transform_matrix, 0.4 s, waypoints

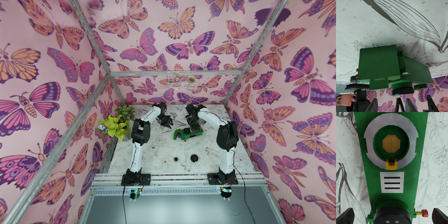R 358 -127 111, 1 1 -100, -97 -25 -1, 91. L 381 48 108, -20 -58 -79, 88 -46 12, 31. Camera -114 77 889, 65 0 -76, -1 -100 0
right matrix: 0.251 -0.968 0.007 0.358 -0.968 -0.251 0.012 -0.127 -0.010 -0.010 -1.000 0.111; gripper: 0.091
left matrix: 0.429 0.880 -0.202 0.381 0.669 -0.460 -0.584 0.048 -0.607 0.115 -0.786 0.108; gripper: 0.031

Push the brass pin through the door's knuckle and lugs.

right matrix: 0.260 -0.965 0.008 0.358 -0.965 -0.260 0.015 -0.127 -0.012 -0.012 -1.000 0.112; gripper: 0.092
left matrix: 0.679 0.731 -0.062 0.402 0.667 -0.650 -0.364 0.062 -0.307 0.206 -0.929 0.091
